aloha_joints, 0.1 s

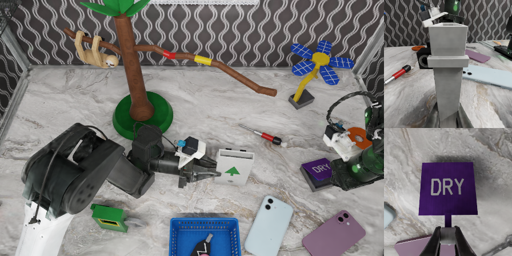R joints -11 90 60 -51 -5 -27, 295 -351 73, 15 5 -99, 28 -96 -1, 18. L joints -30 135 60 66 67 9, 329 -62 59, -12 -99 -7, -99 12 -1, 20. Camera 0 4 714, 57 0 -82, 0 -100 1
[-0.519, 2.365, 1.051, 1.158, 1.165, 0.165, 0.21, -0.199, 1.579, 1.042, -0.887, -0.087, -0.479, 0.19]

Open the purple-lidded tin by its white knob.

[-0.519, 2.365, 1.051, 1.158, 1.165, 0.165, 0.00, -0.165, 1.600, 1.185, -0.993, -0.080, -0.437, 0.09]
